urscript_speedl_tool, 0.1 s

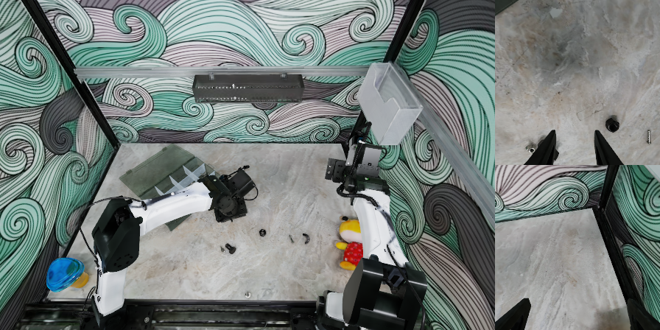R 320 621 506, 16 64 76, 98 0 -21, 92. L -53 764 423, 12 95 29, 96 -19 21, 37. Camera 866, -1 76 64, 100 1 0

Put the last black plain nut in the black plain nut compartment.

speedl(in_tool([0.000, 0.000, 0.000, 0.00, 0.00, 0.00]), a=5) # right
rq_move(0) # right
speedl(in_tool([-0.105, 0.104, 0.004, 0.12, 0.04, 0.08]), a=5) # left
rq_move(152) # left
